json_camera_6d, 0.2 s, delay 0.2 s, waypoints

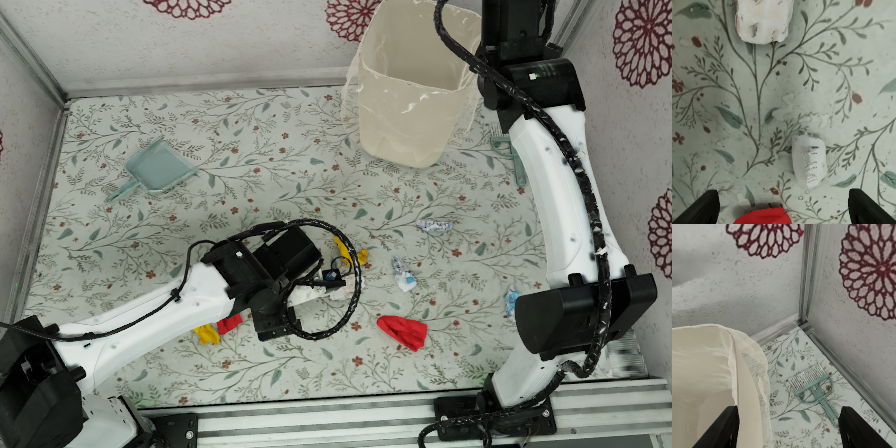R 276 -261 714, 41 -47 78, 87 45 -19, 58. L -97 139 826, 8 30 95, 25 91 -32, 77. Camera 888, -1 -43 -90
{"right": {"position": [0.276, -0.261, 0.714], "rotation": [0.261, -0.755, -0.601, 0.872, 0.452, -0.189], "gripper": 0.058}, "left": {"position": [-0.097, 0.139, 0.826], "rotation": [0.964, -0.267, 0.000, 0.253, 0.914, -0.316], "gripper": 0.077}}

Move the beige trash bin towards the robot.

{"right": {"position": [0.236, -0.291, 0.756], "rotation": [0.237, -0.849, -0.473, 0.913, 0.361, -0.191], "gripper": 0.058}, "left": {"position": [-0.108, 0.163, 0.836], "rotation": [0.992, -0.116, 0.048, 0.125, 0.896, -0.426], "gripper": 0.077}}
